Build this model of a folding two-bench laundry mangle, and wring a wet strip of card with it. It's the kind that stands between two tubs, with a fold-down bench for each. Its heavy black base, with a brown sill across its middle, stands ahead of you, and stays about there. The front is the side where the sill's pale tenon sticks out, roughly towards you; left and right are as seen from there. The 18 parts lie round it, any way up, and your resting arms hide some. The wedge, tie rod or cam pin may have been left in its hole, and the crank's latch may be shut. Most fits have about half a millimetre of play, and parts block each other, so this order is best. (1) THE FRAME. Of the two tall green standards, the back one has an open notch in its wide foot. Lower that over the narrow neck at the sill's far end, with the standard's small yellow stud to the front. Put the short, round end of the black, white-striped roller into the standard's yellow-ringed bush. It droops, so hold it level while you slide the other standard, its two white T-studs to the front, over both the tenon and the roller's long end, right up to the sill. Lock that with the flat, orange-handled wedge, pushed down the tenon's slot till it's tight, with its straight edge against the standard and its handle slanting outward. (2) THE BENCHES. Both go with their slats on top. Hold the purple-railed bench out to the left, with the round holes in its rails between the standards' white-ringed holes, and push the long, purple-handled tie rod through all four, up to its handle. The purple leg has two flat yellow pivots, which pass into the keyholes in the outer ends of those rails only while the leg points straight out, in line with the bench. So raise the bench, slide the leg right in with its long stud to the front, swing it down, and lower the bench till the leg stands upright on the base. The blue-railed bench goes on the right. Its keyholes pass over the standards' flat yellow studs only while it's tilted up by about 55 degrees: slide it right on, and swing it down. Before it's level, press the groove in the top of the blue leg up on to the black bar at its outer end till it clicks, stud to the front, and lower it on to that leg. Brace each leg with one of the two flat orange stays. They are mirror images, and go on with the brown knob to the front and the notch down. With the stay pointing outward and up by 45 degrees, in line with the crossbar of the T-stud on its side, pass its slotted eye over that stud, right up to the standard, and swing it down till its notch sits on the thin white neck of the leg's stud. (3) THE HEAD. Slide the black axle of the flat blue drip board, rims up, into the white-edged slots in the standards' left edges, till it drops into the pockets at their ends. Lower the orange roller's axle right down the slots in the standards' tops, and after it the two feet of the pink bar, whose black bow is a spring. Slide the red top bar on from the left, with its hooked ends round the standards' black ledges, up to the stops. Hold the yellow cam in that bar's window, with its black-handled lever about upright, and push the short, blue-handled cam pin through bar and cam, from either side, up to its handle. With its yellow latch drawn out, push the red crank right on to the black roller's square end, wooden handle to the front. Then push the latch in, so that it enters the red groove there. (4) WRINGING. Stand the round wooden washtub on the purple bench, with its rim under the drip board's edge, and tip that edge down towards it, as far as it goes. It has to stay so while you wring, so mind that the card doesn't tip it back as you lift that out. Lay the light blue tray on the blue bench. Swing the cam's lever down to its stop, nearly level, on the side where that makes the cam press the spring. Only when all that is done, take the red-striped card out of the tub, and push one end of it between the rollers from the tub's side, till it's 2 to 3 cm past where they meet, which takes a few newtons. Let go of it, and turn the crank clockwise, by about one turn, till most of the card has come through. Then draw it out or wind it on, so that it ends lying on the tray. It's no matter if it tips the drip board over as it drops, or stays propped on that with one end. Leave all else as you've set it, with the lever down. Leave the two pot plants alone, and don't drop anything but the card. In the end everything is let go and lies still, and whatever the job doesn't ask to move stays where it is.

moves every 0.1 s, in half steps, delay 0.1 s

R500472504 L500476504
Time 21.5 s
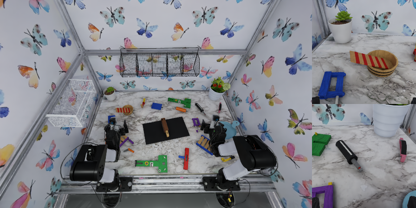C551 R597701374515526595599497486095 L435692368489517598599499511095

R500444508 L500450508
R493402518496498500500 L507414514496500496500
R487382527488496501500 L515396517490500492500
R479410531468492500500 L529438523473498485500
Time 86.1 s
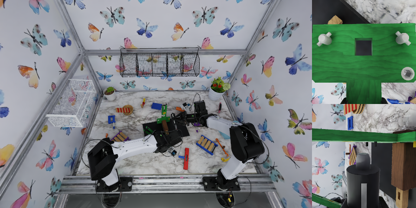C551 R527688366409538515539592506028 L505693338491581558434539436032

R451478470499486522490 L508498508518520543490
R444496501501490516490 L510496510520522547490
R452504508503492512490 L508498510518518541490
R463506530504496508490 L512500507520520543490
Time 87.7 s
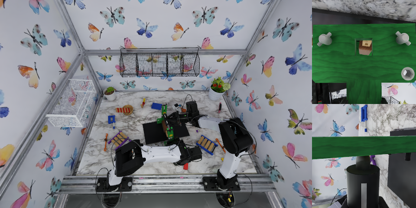C551 R515689367404528506528596503028 L524692337485558580404511473032

L500504498515510531490
L498502502513508527490
L490502504511504525490
L486502505511502523490
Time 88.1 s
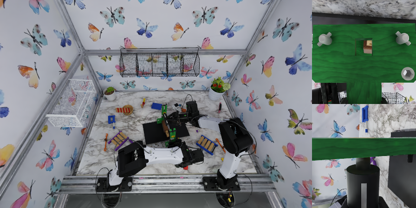C551 R514689367404528506528596504028 L526693335485555582403507478032

L486502505511502521490
L484504505509502520490
L484504505509502520490
L484504503507500518490
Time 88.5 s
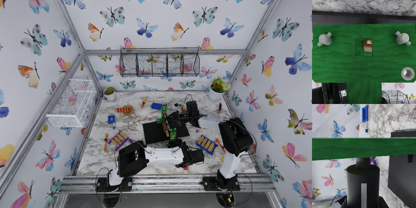C551 R514689367404528506528596504028 L526692336484554583402505478032

L488504501505500512490
L492500502504500508490
L496498500
hold
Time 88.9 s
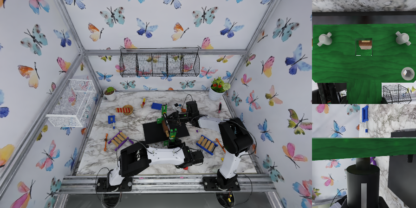C551 R514689367404528506528596504028 L525693336481550584402499479032

hold
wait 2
R502498506
R504498510500498500490
R503498514
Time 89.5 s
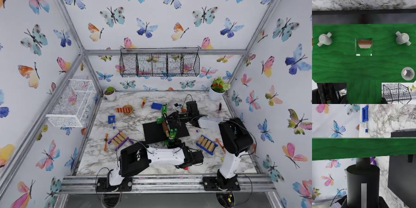C551 R514689367404528506528596504028 L524692336481549585402498479032

R502500510
R502504508
R502506508
R502506508
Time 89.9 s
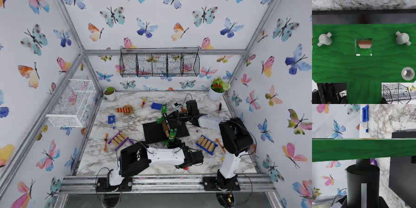C551 R514688367404528505528596504028 L524692336481549585402498479032

R502506508
R502506508
R502504508
R500504508
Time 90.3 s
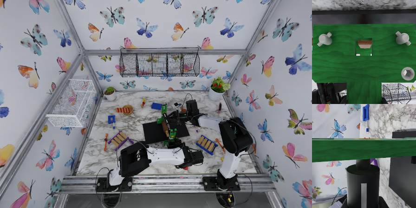C551 R514688368404528504528596504028 L524692336481549585402498479032

R500504506
hold
hold
hold
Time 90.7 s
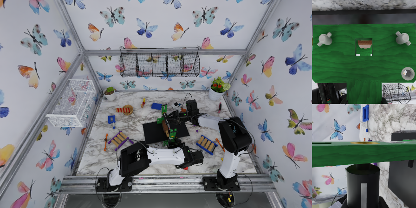C551 R515688368404527504528596504028 L524693336481549585402498479032

R498500506
R497500512
R495500514
R498498510
R498498504
hold
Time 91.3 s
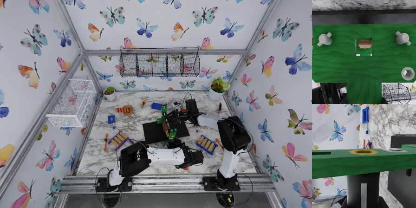C551 R514689370404527505528596505028 L524693336481549585402498479032

hold
L503506524498504496490
L506510544498506494490
L508506542498506494490
L502492548500502492490
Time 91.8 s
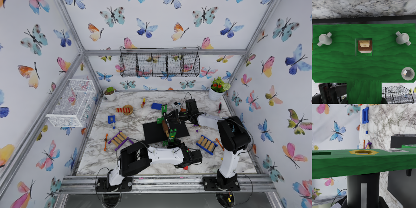C551 R514689370404527505528596505028 L524696338481550584402496480032

L500484542502502490490
L492486538502500490490
L492488532502500490490
L499484524505500488490
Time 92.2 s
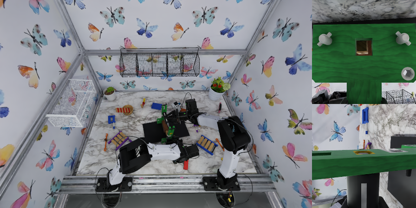C551 R514689370404528505528596504028 L522700344480551584402495480032

L503484516505500488490
L505482512504500490490
L503486516504498490490
L501490518504498490490
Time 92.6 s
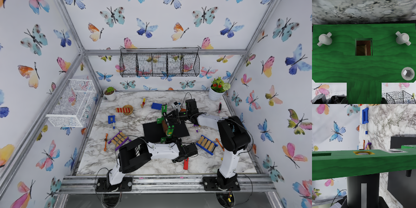C551 R514689370404528505528596504028 L522701345480551584402494481032

L499494520504498490490
L499496520504498490490
L497496520504496490490
L497496522504496490490
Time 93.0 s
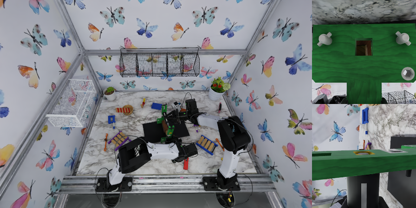C551 R514689370404528505528596504028 L522701345481551584402493482032

L497494522505494488490
L497494522505494488490
L497494520505494488490
L497494520505494488490
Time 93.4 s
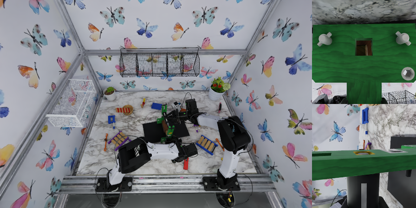C551 R514689370404528505528596504028 L522701345481551584402493483032

L497494522505494488490
L497496522505494488490
L500496504502496492490
L502496492502500496490
L503498484502500498490
L505494488502500496490
L502492492502498494490
L500490502502494492490
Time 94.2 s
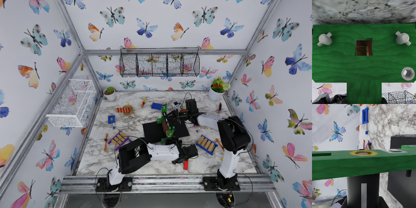C551 R514689370404528505528596504028 L522701344482551584402494483032

L498488508504492490490
L497488514502494492490
L501488520502496492490
L501488522502498494490
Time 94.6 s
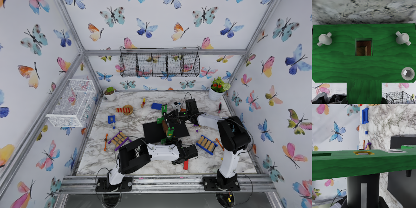C551 R514689370404528505528596504028 L522701343482551584402496481032

L501492526502498494490
L501494526502500494490
L501498524
L501496522
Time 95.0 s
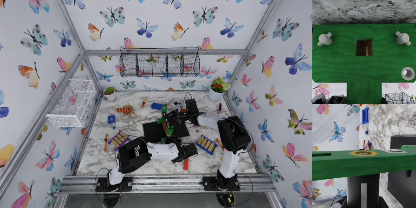C551 R514689370404528505528596504028 L522702345482552584402497481032

L499490520504498494490
L497488520504498496490
L497488520504498496490
L497488520504498496490
L497488520504498496490
L497488520504498496490
L497488520504498496490
L502492502
L502494490502500498490
L505494484
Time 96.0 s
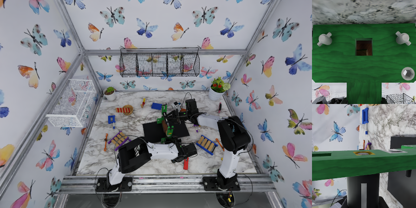C551 R514689370404528505528596504028 L522702345482552583402497481032

L502486490
L502480498504496496490
L501480512504496496490
L501480518504496496490
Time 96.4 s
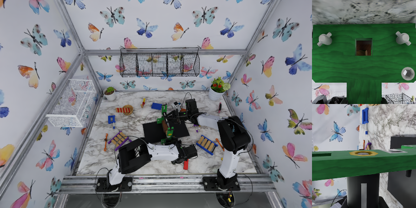C551 R514689370404528505528596504028 L522702343482552583402497481032

L503480522504498494490
L505482526504498494490
L505486530504498494490
L505488528504500494490
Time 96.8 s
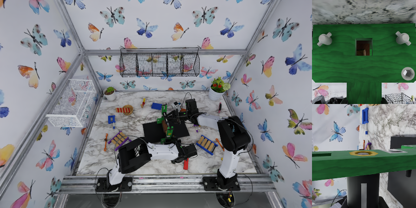C551 R514689370404528505528596504028 L521702345481552583402496480032

L505488522504500494490
L503488520504500494490
L503488520504500494490
L503488520504500494490
L503488520504500494490
L503488520504500494490
L503488520504500494490
L503488520504500494490
L506486502504500496490
L509486484
L511476484504500496490
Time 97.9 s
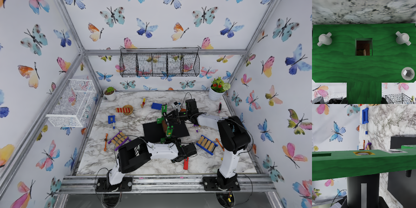C551 R514689370404528505528596504028 L521702345481552583402496480032

L508466490506498494490
L508460504506498494490
L503456516504498494490
L503462522506498494490
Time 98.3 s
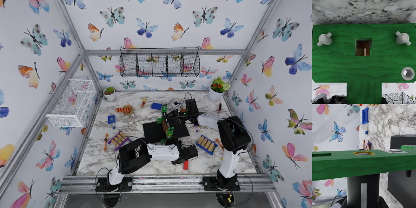C551 R514689370404528505528596504028 L522701343481552583402496481032

L501466528506498492490
L503466530506498492490
L505472526506498490490
L507478520506500490490
